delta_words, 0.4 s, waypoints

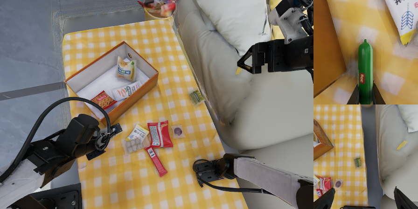R 295 304 242, -11 88 46, 98 3 18, 92. L -146 596 80, 27 91 32, 48 16 -86, 17. Camera 612, 9 93 35, 100 -9 0

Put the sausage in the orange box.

R right 0 L left 1 up 2 close 7
